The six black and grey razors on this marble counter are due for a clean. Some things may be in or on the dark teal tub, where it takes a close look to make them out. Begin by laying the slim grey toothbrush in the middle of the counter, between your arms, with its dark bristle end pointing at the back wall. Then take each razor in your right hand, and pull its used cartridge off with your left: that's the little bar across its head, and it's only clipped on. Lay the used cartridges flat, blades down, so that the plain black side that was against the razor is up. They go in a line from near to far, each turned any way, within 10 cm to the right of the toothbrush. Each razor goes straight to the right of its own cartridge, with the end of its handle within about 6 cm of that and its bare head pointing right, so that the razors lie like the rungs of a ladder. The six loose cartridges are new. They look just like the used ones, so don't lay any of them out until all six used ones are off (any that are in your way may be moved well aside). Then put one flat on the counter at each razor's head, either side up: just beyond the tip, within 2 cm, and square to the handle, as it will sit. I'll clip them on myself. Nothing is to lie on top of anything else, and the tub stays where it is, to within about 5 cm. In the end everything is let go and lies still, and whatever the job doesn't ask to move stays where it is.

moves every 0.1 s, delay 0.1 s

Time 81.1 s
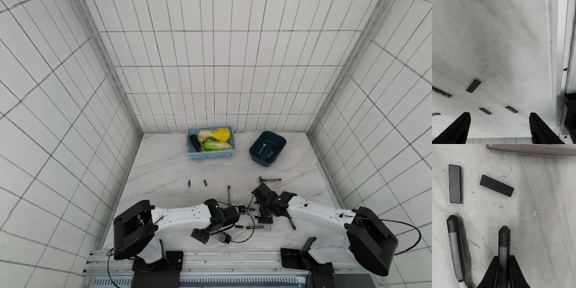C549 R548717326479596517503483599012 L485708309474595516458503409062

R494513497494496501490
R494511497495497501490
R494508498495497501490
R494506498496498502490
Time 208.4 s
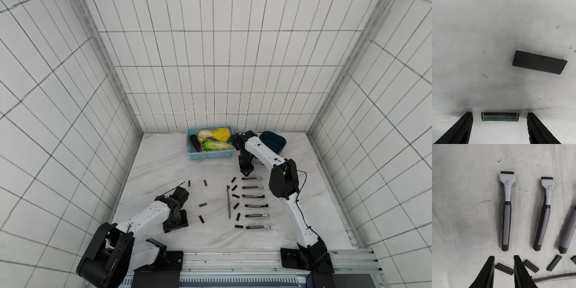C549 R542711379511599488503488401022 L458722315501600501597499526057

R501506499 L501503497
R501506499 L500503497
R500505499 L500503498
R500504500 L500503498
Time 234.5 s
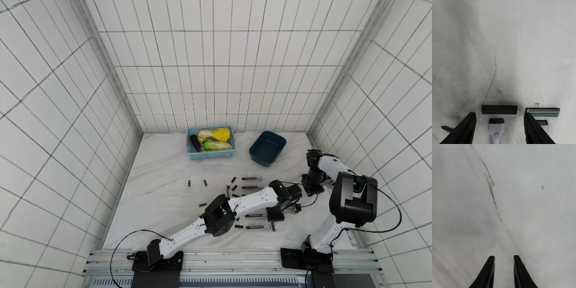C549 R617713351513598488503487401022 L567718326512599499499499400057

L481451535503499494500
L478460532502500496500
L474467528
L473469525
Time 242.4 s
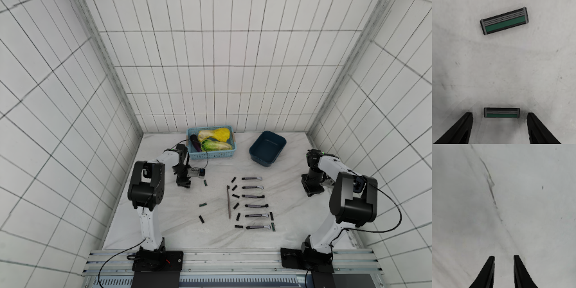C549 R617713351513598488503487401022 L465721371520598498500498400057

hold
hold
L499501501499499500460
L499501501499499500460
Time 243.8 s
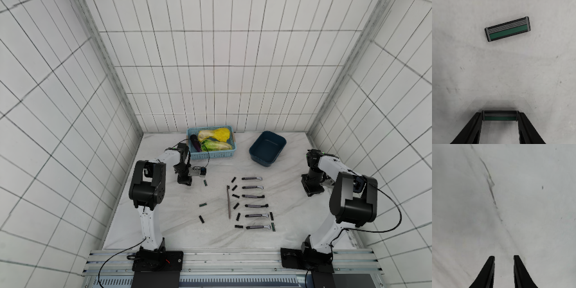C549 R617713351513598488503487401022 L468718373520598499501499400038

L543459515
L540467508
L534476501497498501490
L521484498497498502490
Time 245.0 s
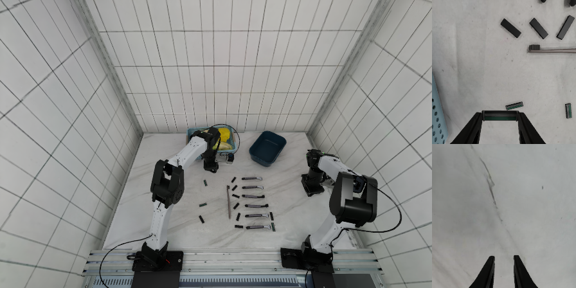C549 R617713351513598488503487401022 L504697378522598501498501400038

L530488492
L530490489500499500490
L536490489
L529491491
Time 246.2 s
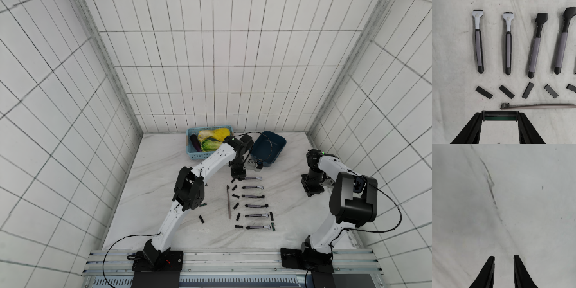C549 R617713351513598488503487401022 L535697365522598498496499400038

L529502487
L529504486
L534505484503499497490
L529503489503500497490
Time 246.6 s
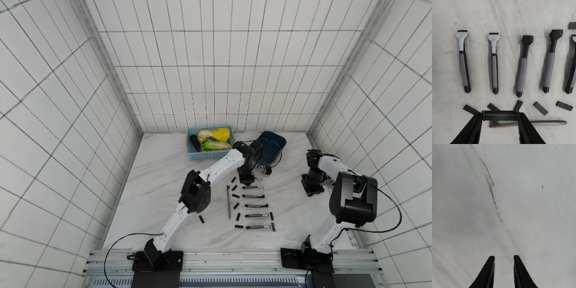C549 R617713351513598488503487401022 L544701359522598497496498400038

L530505486503500497490
L531506487503499496490
L535509484503499496490
L529505489503499496490
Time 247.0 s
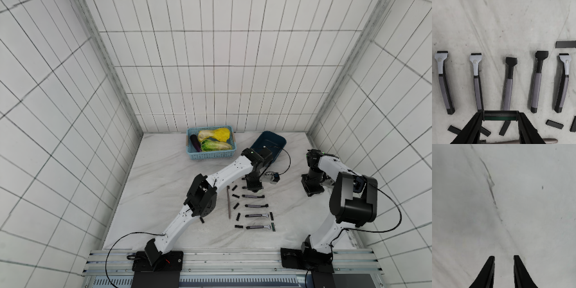C549 R617713351513598488503487401022 L552705352522597496495497400038

L531507486503500496490
L531507485503499496490
L533508483504499495490
L527505488504499496490
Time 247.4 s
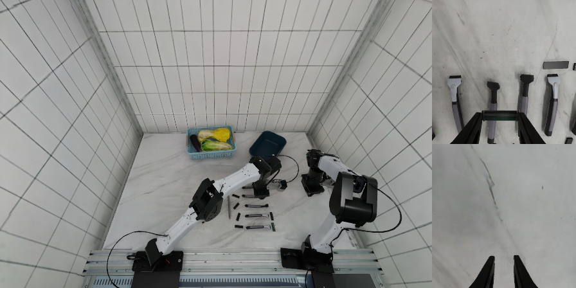C549 R617713351513598488503487401022 L560710345522597495494496400038

L524506489503499496490
L520508492503499497490
L520508494503499497490
L518506496503499497490
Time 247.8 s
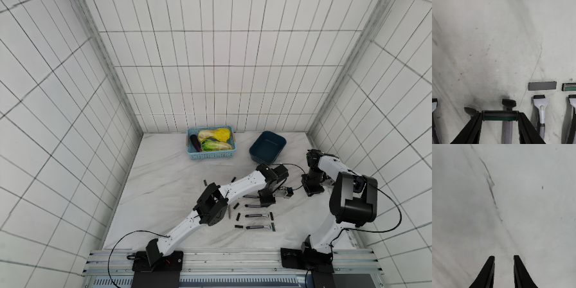C549 R617713351513598488503487401022 L565715340522597495494496400038

L517504496503500496490
L514502498503500497490
L512501500503500497490
L510503501502500498490
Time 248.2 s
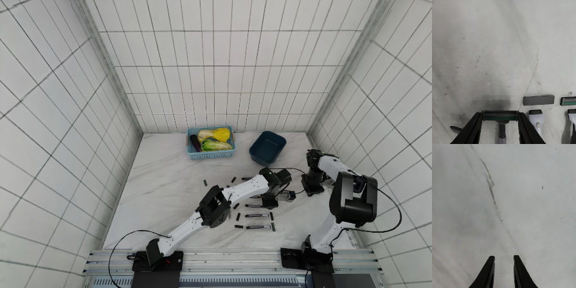C549 R617713351513598488503487401022 L568717338523597495494496400038

L508501502503500498490
L508500503503500497490
L507499502503500498490
L506500502502500498490
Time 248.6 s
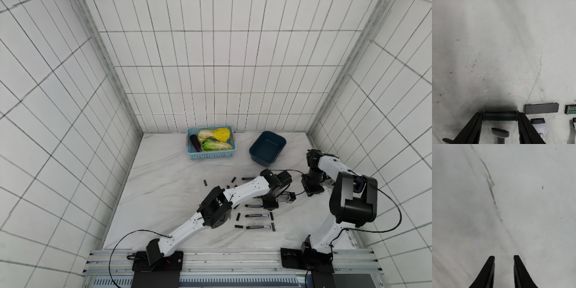C549 R617713351513598488503487401022 L569720337522597494495495400038

L505500502
L505499502
L506497502503501498490
L506496502503501498490
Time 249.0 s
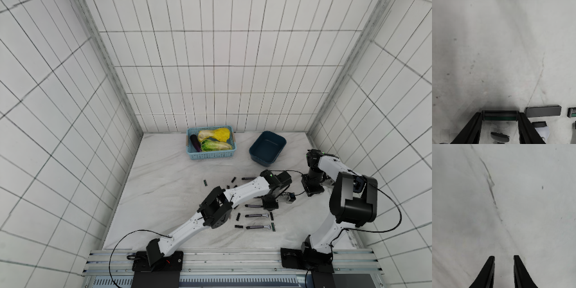C549 R617713351513598488503487401022 L569721337522597494495495400038

L506496503503501498490
L506496503503501498490
L506496503502501498490
L504497502
L503497501
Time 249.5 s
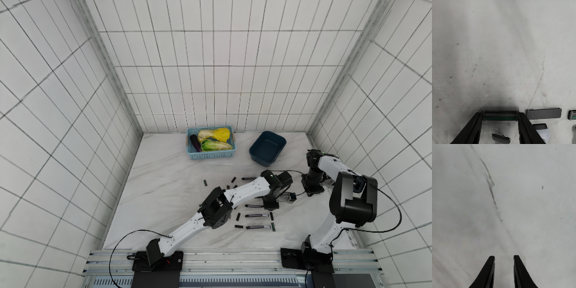C549 R617713351513598488503487401022 L570720338523597496495497400038

hold
hold
L500499500500500500514
L500499500500500499508
L500499500500500500507
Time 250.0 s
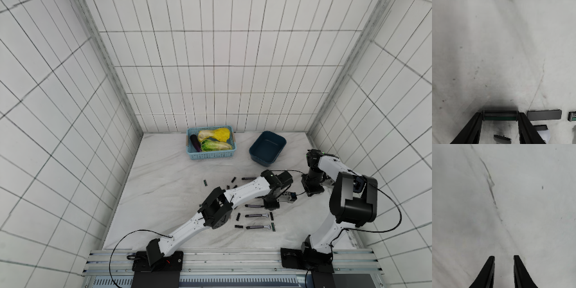C549 R617713351513598488503487401022 L570720338523597496495497400042

hold
L499498500
hold
hold
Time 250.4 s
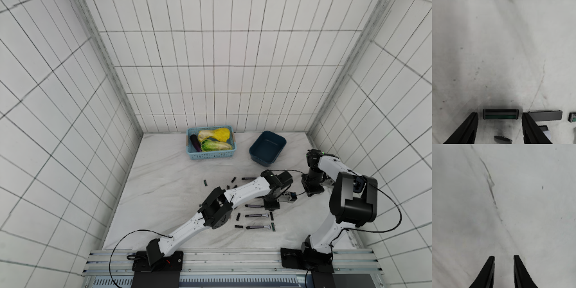C549 R617713351513598488503487401022 L571720338524597496495497400046

L499497500500500500500
L498494500
L497486501501500498500
L495478502502499497500
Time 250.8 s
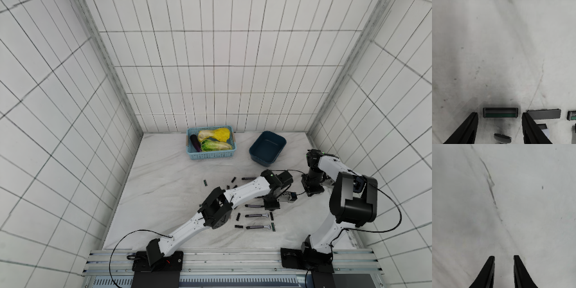C549 R617713351513598488503487401022 L570720338523597496495497400046

L487467507502498496512
L482452513504497494512
L475449518504495493507
L469451524505494493500
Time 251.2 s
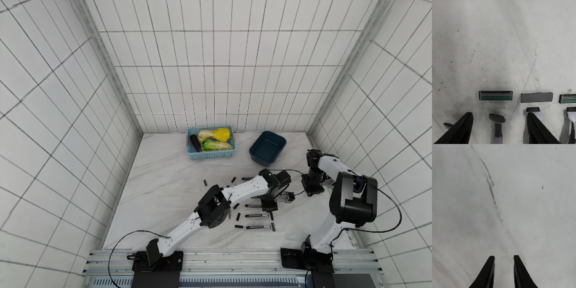C549 R617713351513598488503487401022 L565716337522597496496496400057

L469460525505494494500
L467469523505495495500
L465476520504495496500
L462478518504495497500
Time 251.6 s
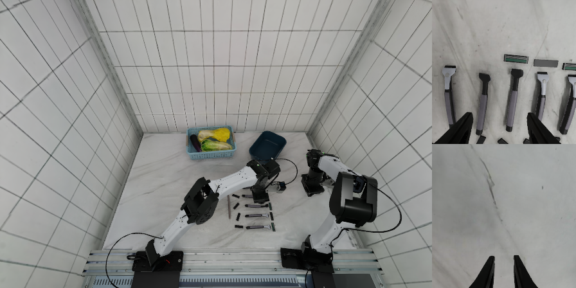C549 R617713351513598488503487401022 L554706343525597499502499400057

L461477520505495496500
L460479520505495495500
L460481520505495495500
L460485520505495495500
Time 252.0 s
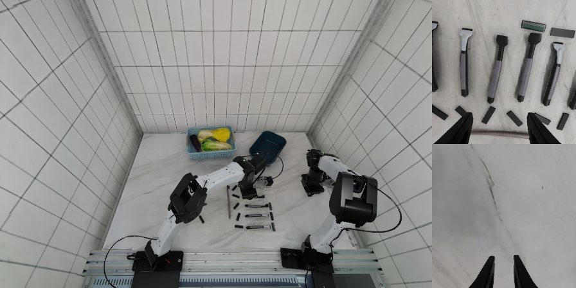C549 R617713351513598488503487401022 L539703349524597502510500400057

L461488520505495496500
L461491520505496496500
L461493520505496496500
L460495520505496496500
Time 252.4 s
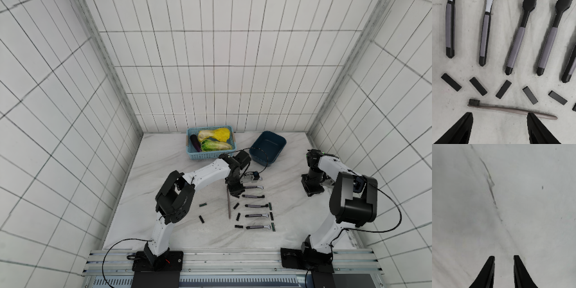C549 R617713351513598488503487401022 L525703354524597505516501401057

L460496520505496496500
L462497520505497496500
L462498519505497496500
L463498519505497496500
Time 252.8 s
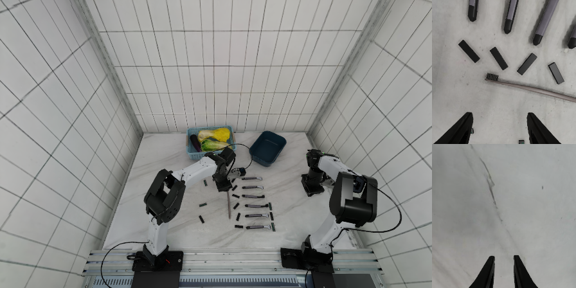C549 R617713351513598488503487401022 L511706360523597509522504403057

L463499518505497496500
L463499517505497496500
L465500515505498496500
L476497511505499496500
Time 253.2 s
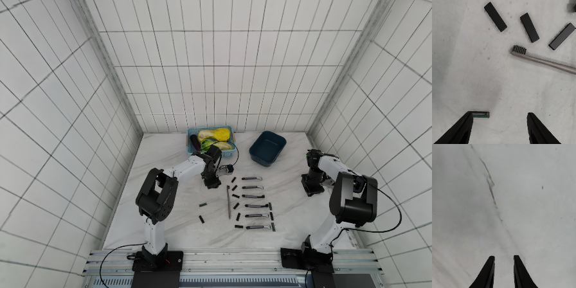C549 R617713351513598488503487401022 L498709366523597512528505404057

L481496509504500497500
L484495507504500497500
L484496506504500497500
L483496504503500497500
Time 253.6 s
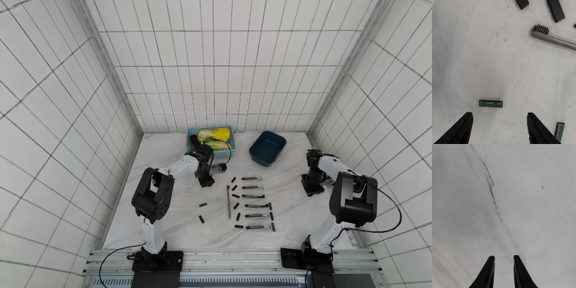C549 R617713351513598488503487401022 L491710369522596514530507405057

L486496504503500497500
L491494502503500496500
L493494501503500496500
L493493501503500496500
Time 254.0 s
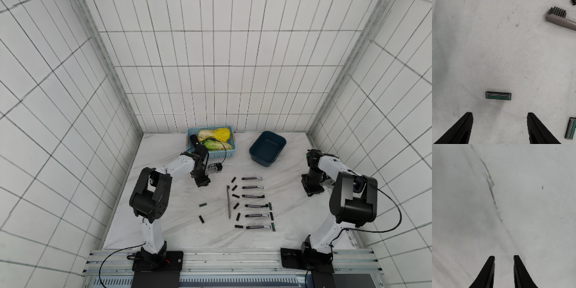C549 R617713351513598488503487401022 L488711370522596515531508405057

L492493502503500497500
L491494502503500497500
L494494500502500497500
L496493499502500497500
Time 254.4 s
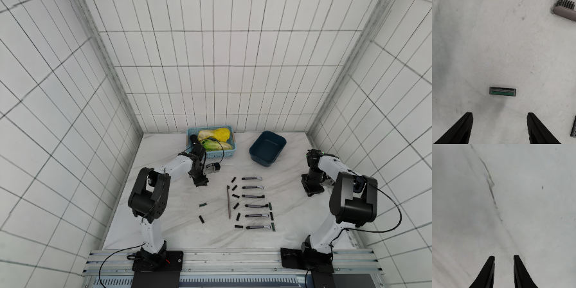C549 R617713351513598488503487401022 L485712371522596516531508405057

L499492499502500497500
L500492498502500497500
L500492498502500497500
L500492498502500497500
L500493499502500497500
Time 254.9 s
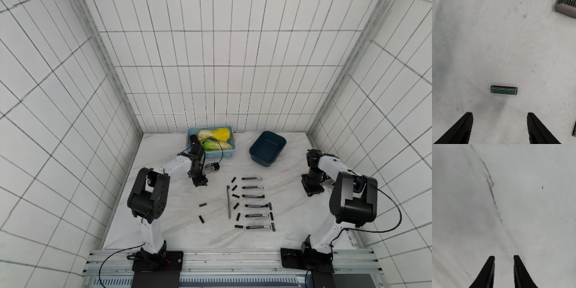C549 R617713351513598488503487401022 L485711370523596516531509405057

L500496500
hold
hold
hold
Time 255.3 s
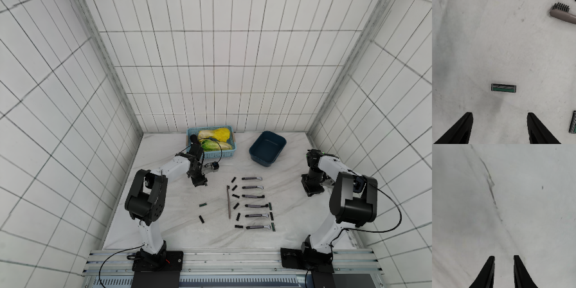C549 R617713351513598488503487401022 L485710370525595517532509406057

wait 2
L501504501498501501500
L503508501497501501500
L506515503495502502500
L508521505494502502500
L507520505494502503500
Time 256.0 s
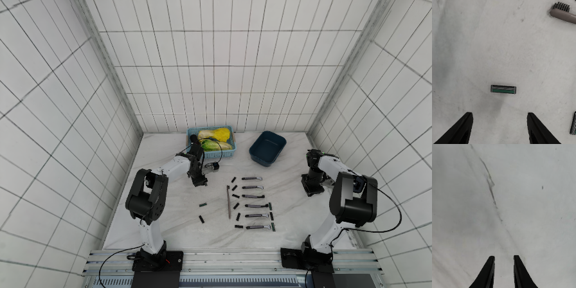C549 R617713351513598488503487401022 L485712371525596516531508405057

L507518503494502502500
L507514503495502502500
L508514503496502502500
L507514500496502502500
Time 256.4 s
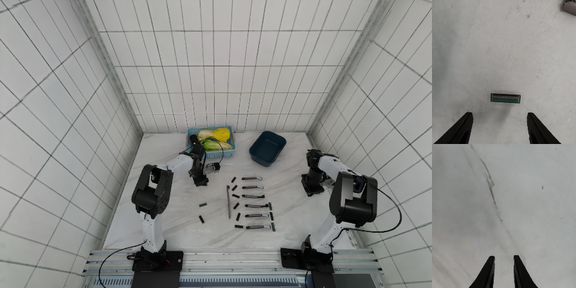C549 R617713351513598488503487401022 L486716373523596512530505405057

L506514499496502502500
L505513501497501501500
L505513501
L505512502
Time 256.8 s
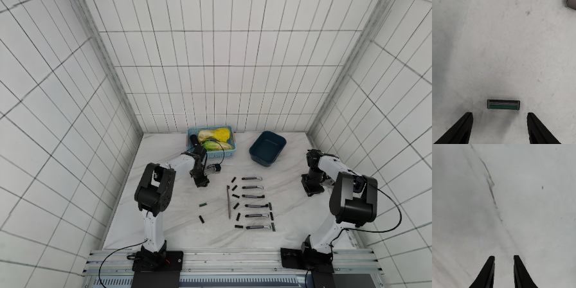C549 R617713351513598488503487401022 L486718372523597510529503404057

L505511502
L505511501
L505510500
L504510499
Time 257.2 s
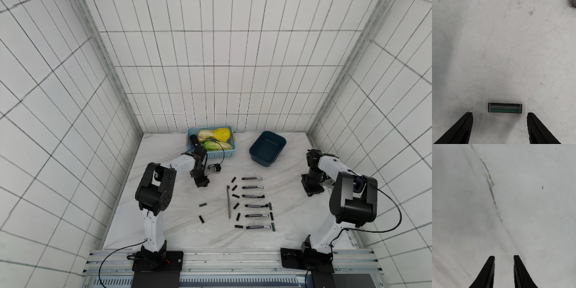C549 R617713351513598488503487401022 L487719373523597510529503404057

L504510499
L504510499
L504510498
L503507499
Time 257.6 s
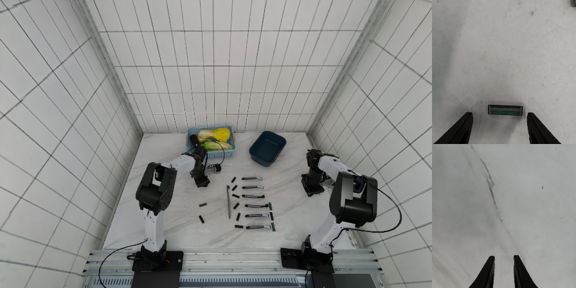C549 R617713351513598488503487401022 L487721372522597509529502404057

L503502501
L501501501
hold
hold
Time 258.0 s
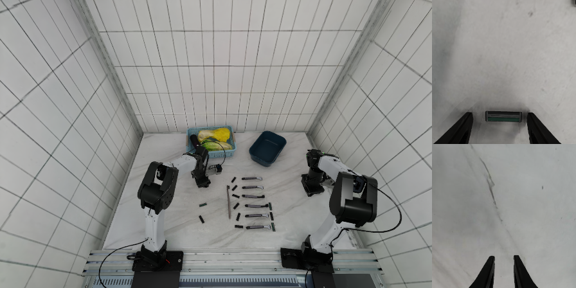C549 R617713351513598488503487401022 L488721373523597509528502404057

hold
L499501499500500501460
L499501499500500501460
L499501500500500501461
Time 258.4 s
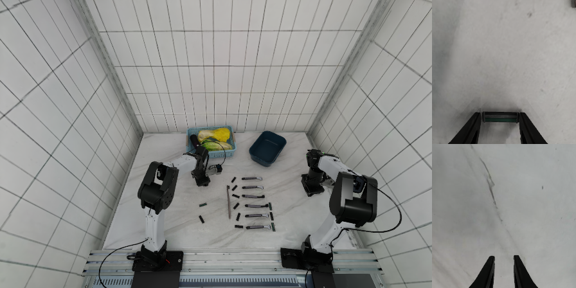C549 R617713351513598488503487401022 L488721373523597508528502404037

L499501500500500501464
L499501500500500501464
L499501500500500501464
L499498500501500500490
L500494500
L508487497503501500490
L516481495504502499490
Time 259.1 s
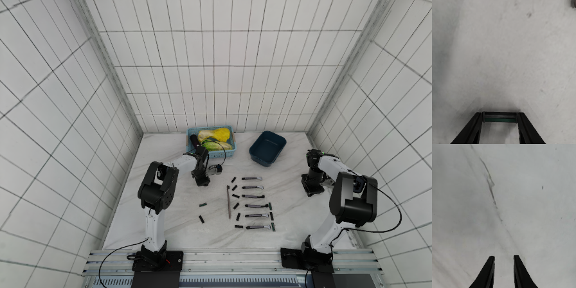C549 R617713351513598488503487401022 L488721372523597509528502404037

L528475491504503498490
L535470489504503498490
L533467493504502497490
L534465494505502497490
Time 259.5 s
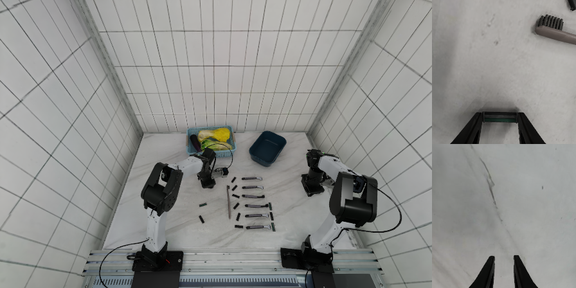C549 R617713351513598488503487401022 L499719368523597507521502402037

L534466493504501497490
L537468490504501497490
L540470488503502497490
L539473488502502497490
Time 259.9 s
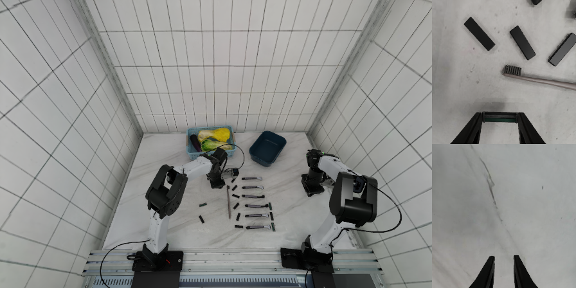C549 R617713351513598488503487401022 L509714365524597508517504401037

L538476489501502497490
L538482489500502498490
L537488488499502499490
L537491488499502500490
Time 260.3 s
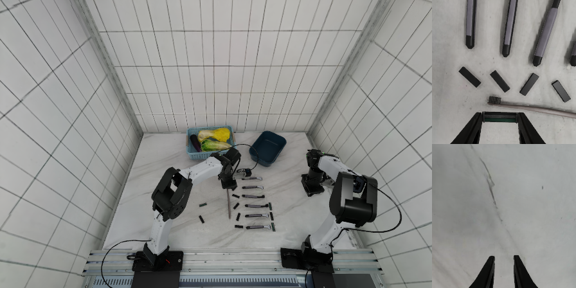C549 R617713351513598488503487401022 L526707360528596508510505401037

L538492489499502499490
L539492491500502499490
L539493492500502499490
L539497492499503499490
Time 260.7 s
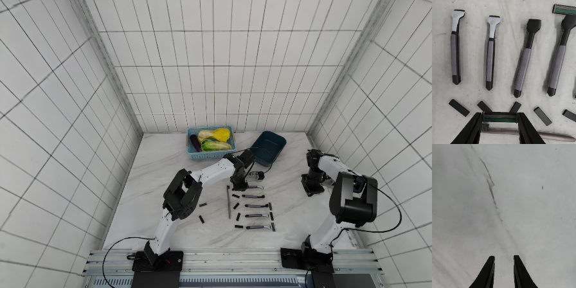C549 R617713351513598488503487401022 L540706357529595506505505400037

L539499493499503499490
L538501493499503499490
L538505492499503499490
L537508491499504499490
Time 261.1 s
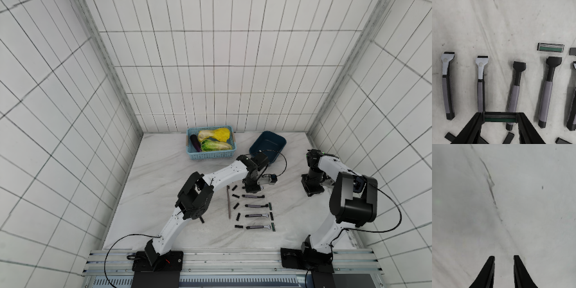C549 R617713351513598488503487401022 L554708354531595504499505400037

L535509491499504499490
L521505494
L515506494498501500490
L511505496
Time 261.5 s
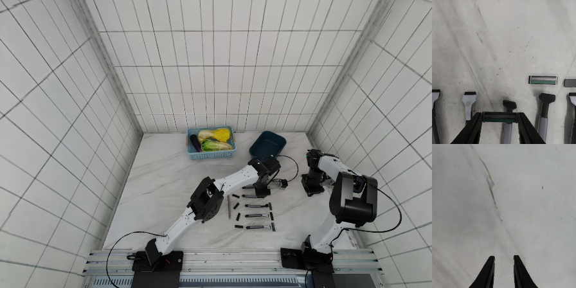C549 R617713351513598488503487401022 L563713352531595502494505400037

L514505497499500499490
L513507495
L509506495498501500490
L507504497
